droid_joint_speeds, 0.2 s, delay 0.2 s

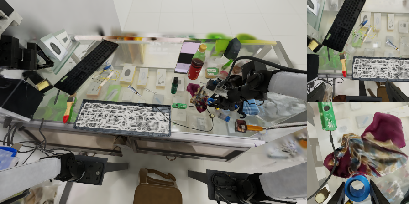R joints -1 104 60 -37 -30 -74, 337 -232 28, 15 50 -85, 96 -26 1, 36. L joints 14 77 99 -85 5 12, 269 361 308, 47 3 -88, 2 -100 -2, 92. Camera 50 -9 555, 45 8 -89, 10 -99 -4

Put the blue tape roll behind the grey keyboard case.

[0.86, -0.14, -0.10, 0.31, 0.22, 0.98, 0.72, 0.00, 0.00, 0.00, 0.00, 0.00, 0.00, 0.00]
